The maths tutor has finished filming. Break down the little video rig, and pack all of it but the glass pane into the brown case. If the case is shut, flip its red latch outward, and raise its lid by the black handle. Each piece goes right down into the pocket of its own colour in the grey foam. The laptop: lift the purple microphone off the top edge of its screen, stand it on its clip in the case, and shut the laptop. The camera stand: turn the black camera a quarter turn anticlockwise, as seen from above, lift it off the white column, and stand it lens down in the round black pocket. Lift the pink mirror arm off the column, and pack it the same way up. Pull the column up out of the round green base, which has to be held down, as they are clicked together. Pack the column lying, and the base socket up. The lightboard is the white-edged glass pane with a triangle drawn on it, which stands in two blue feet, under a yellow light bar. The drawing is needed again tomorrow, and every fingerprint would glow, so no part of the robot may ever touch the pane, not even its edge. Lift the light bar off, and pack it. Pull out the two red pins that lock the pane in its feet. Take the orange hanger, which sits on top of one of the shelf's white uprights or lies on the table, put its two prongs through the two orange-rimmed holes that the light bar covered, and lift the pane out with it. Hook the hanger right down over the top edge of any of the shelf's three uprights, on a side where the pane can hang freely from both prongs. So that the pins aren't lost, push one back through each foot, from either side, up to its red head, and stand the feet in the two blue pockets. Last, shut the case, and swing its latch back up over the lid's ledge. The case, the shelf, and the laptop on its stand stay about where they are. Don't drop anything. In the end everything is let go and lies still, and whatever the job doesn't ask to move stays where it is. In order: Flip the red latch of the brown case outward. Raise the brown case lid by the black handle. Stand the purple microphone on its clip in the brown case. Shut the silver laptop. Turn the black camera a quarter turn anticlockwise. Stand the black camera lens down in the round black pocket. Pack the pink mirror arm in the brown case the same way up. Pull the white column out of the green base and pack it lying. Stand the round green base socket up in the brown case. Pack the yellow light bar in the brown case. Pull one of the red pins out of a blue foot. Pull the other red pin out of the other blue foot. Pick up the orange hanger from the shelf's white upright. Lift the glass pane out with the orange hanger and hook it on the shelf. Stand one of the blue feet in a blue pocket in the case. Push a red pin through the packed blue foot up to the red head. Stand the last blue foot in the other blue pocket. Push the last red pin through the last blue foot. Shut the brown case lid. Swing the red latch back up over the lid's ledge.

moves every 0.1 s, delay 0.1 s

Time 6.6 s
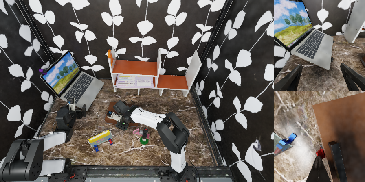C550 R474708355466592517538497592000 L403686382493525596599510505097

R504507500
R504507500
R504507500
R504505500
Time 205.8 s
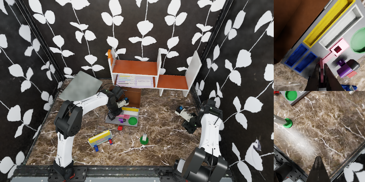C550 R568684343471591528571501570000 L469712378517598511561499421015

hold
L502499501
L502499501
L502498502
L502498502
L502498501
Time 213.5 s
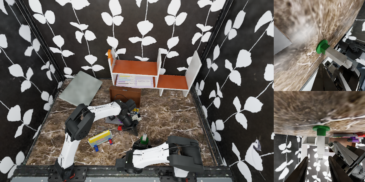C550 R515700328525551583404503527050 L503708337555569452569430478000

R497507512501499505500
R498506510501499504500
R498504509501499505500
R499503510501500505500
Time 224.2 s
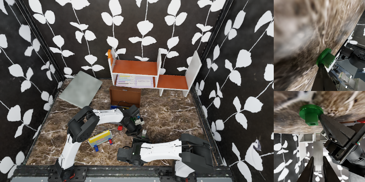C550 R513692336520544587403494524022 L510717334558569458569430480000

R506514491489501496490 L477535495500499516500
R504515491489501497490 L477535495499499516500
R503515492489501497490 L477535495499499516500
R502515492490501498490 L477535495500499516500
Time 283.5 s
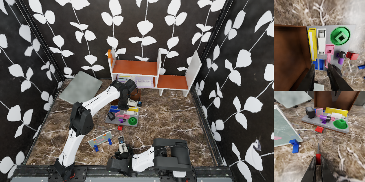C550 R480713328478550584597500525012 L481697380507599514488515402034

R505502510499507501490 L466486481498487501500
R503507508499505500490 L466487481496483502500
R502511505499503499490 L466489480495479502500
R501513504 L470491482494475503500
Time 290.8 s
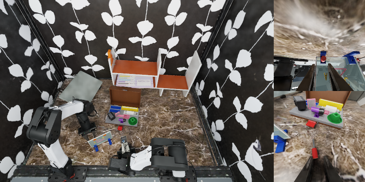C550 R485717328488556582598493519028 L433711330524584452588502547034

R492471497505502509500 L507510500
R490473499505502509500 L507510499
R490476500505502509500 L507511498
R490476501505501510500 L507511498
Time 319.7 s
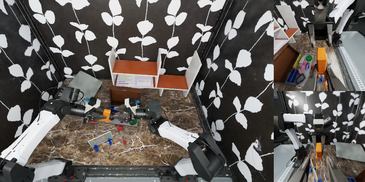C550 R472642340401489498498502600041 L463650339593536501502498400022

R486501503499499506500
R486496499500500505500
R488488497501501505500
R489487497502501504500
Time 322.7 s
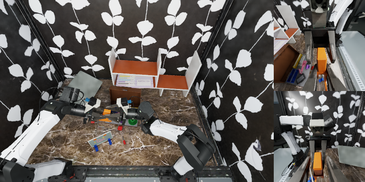C550 R462642340401484497497503600041 L463650340593536501502499400022

R502499499
R502498499
R502499499
R502499499
R502499499
R502499499
R502499499
R501498499
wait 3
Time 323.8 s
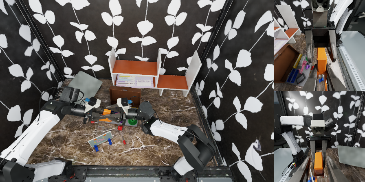C550 R462642340401484497497503600041 L463650340593536501502499400022

hold
R500500500500500499460
R500500500500500499460
R500500500500500499472
R500500499500499499485
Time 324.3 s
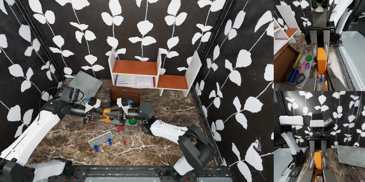C550 R463642340401484498498503600016 L463650339593536501502499400022

R500500499500499500485
R500500499500499500485
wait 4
L500500500500500500525
L500500500500500500525
L500500500500500500521
hold
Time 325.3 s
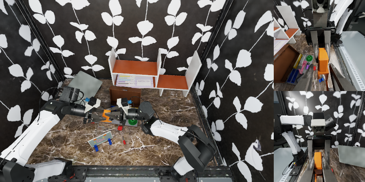C550 R463642340401485497497503600016 L463650340593536501502499400043

hold
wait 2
L492498499
L485495499
L481494498
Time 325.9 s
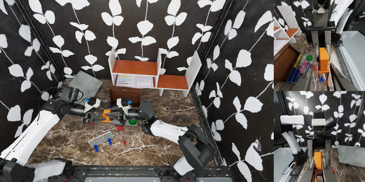C550 R463642340401485497496503600016 L461649340593536503503500400045

L483495493498502499500
L487496491497503498500
L489496490497504498500
L492496490497504498500
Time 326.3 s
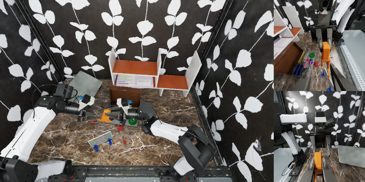C550 R463642340401484498497503600016 L455647342592538505505501400045

L493496490497504497500
L494496490497503497500
L494495491497503497500
L496495491497503497500
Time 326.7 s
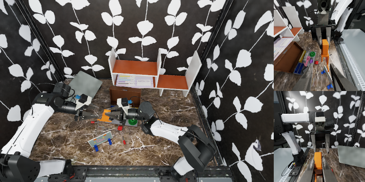C550 R463641340401484497497502600016 L452646342592538505504502400045

L498496492497503496500
L501497491496502496500
L502498492496502496500
L502497493496502496500
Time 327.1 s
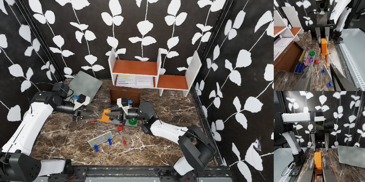C550 R463641340401484497497502600016 L451646341592539504503502400045

L502497493496502496500
L502498495497501497500
L501499497498500498500
hold
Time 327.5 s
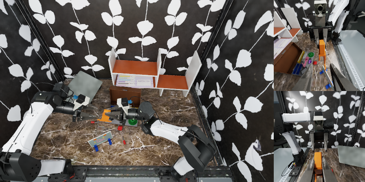C550 R463641340401484497497503600016 L451645340593536502502500400045

hold
hold
L500502499
L500502499
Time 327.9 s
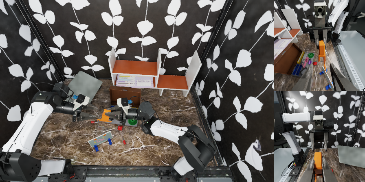C550 R463641340401484497497503600016 L452645340594535502502500400045

hold
hold
hold
hold
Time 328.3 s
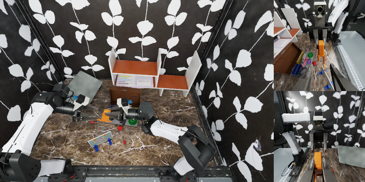C550 R463641340401484497497502600016 L452645339594535502502499400045

hold
hold
L499497504498493502486
L498493508495485503486
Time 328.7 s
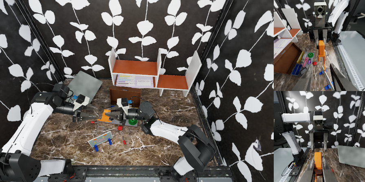C550 R463642340401484497497503600016 L452645340594535502503499400042

L497489509494478504491
L496487512494474505500
R492511501501494495490 L496488512494472505500
R484522502502488490490 L495488512495470505500
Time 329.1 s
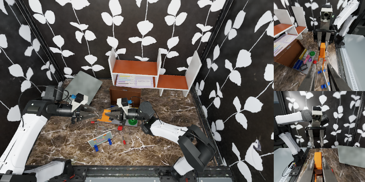C550 R462642340401484497496503600016 L451641339591538517521495402031

R476531506503485487490 L494490511495469505500
R473537508503484486490 L492489512497469505500
R482530505503488489490 L491493515498474504500
R481529506503490491490 L489494516499474504500
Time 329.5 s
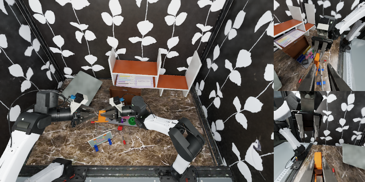C550 R454649343402494483483502599016 L451637336583542536543493410031

R479528508503490492490 L488494515500473504500
R479524509503491493490 L490494513501476504500
R478530508503491492490 L488492512502474503500
R478533504503489492490 L486489512503471503500
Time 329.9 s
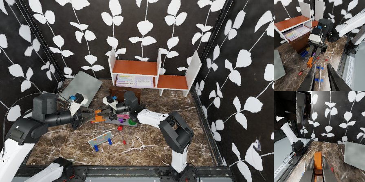C550 R447657347403502476476502597016 L450636335574547549558493419031

R481527501503491494490 L487489513503475502500
R483533494502489492490 L486487511504472501500
R485539489503488491490 L484485508505469501500
R487531489503489493490 L487484505505474500500
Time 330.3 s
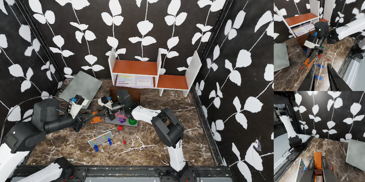C550 R441665350406509468468501595016 L450637334563550559571494430031

R492536482502489493490 L483484504505471499500
R497540474501488492490 L481486504505467498500
R499530477501490494490 L486487502505474498500
R500519483500492496490 L485491503504471497500
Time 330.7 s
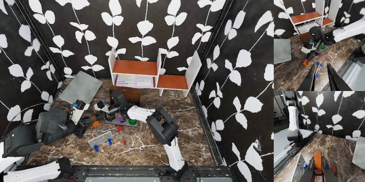C550 R438675346410516460460501592016 L452636328554551567580495440031

R502508490500495498490 L485495502503468497500
R502503494500496500490 L495501492502470496500
R502502494500496500490 L497505492502468495500
R502502495500496500490 L499511495504470495500
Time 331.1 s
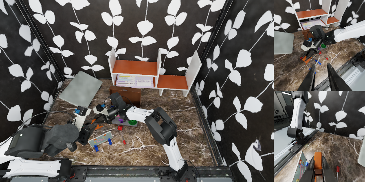C550 R437678344411518458457502590016 L454639323541554573589494454031

R502502496 L503512495506475494500
R501502497 L506511496507481493500
R501503498 L504517497508486494500
R500502499 L502524497508490496500
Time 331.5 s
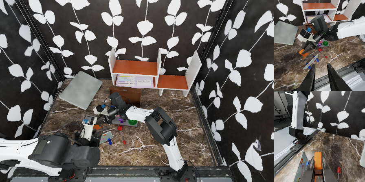C550 R438678343412518455455501589016 L459648318528556578596493471031

L502529497508493497500
L503517500508495497500
L503518501508497497500
L503521501508498498500
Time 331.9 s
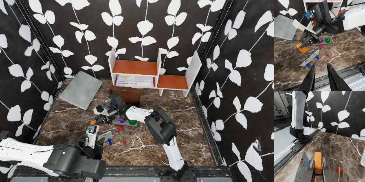C550 R438678343413518455454502589016 L459660315523557579597494476031

L502530499509500500500
L503518500509500499500
L505518501508500498500
L507521502508499496500
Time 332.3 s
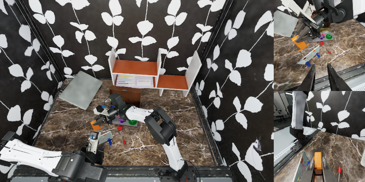C550 R438678343413518455454502589016 L458671313522557579597496476031

L506528502508499497500
L506519502508499497500
L506513502508500497500
L505509503509500498500
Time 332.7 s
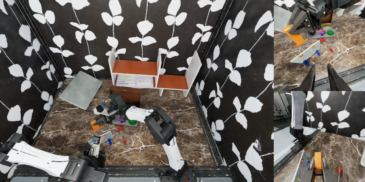C550 R438678343413518455454502589016 L458682312521557579597497476031

L502510504509500500500
L502508504509500500500
L502504504509501500500
L502501505509501500500
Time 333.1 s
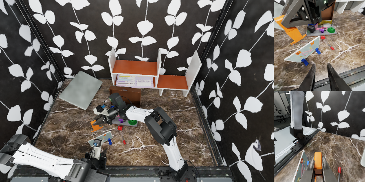C550 R438678343413518455454502589016 L458689311520557580597498477031

L502499505509501500500
L502499505509501500500
L501499505509501501500
L501499505509501501500
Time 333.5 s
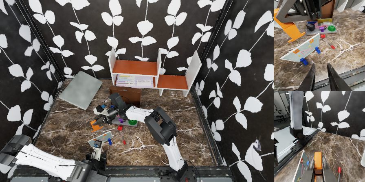C550 R438678343413518455454502589016 L458692311521557580597498476031

L501496506509501501500
L501494506509501500500
L501492506509501500500
L501491506509501500500
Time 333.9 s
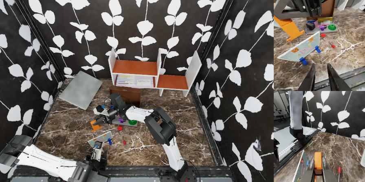C550 R438678343413518455454502589016 L458694311520557580597498476031

L501490506509501501500
L501490506509501501500
L500491506509501501500
L500492505507500501500
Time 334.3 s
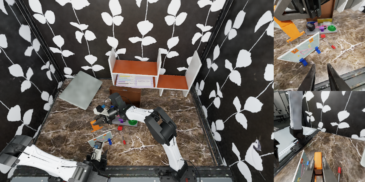C550 R438678343413518455454502589016 L458693312521555581597499476031

L500494504505500501500
L499496502
L500497501
hold
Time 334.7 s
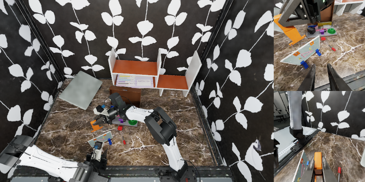C550 R438678343413518455454502589016 L458692313521550584597501476031

hold
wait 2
R502500497
R503499494
R505499492
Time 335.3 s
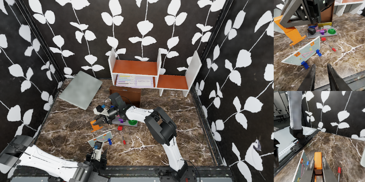C550 R438678343413518455454501589016 L458691313520550584597501476031

R507499490
R508498489
R508493489
R507489491
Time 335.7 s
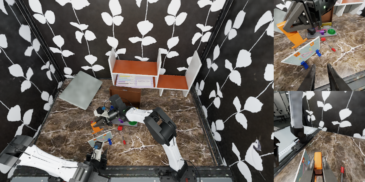C550 R439681340413519454454503589016 L458691313521550584597501476031

R506486494
R505487497
R505490497
R505491497
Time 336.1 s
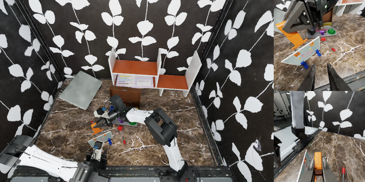C550 R439680339413518454453503588016 L458691313521550584597501476031

R505491497
R504491498
R502494499
hold
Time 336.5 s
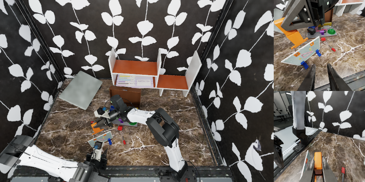C550 R440678339413518455454501589016 L458691313521550584597501476031

R501503500
R500503500
hold
hold
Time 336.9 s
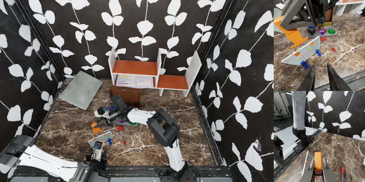C550 R440678338413518455454502589016 L458691313521550584597501476031

hold
R501501498
R503502495
R504501493499500499490
R504498491
R502494493
R500493495
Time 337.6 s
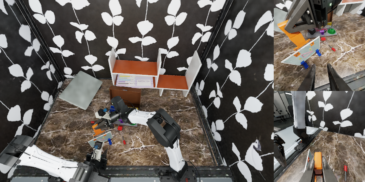C550 R441679337413519455455504589016 L458691313521550584597501476031

R499495498
R500497498
R500497499
R500497499
R500497499
R500497499
R500498499
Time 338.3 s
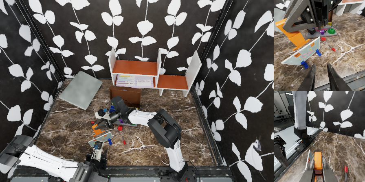C550 R441678336413519455455503589016 L458691313521550584597501476031

hold
hold
hold
R502500497
R503499495500501501490
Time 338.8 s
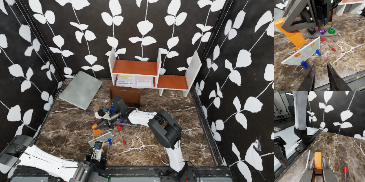C550 R441678336413519455455503589016 L458691313521550584597501476031

R503498495
R502497495
R502497495
R502498495
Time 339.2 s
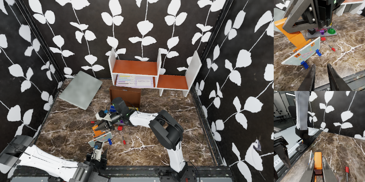C550 R443677334412518455455502589016 L458691313521550584597501476031

R501499498
hold
hold
hold
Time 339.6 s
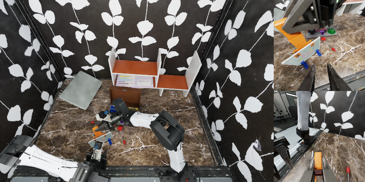C550 R443677333412518455455502589016 L458691313521550584597501476031

hold
R501500499
R502498497
R502495497
R501491498
R500486499
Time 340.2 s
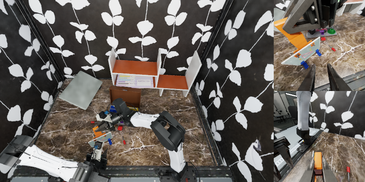C550 R444676332412518456455502589016 L458691313521550584597501476031

R500484500
R500478500
R499472500
R498467501
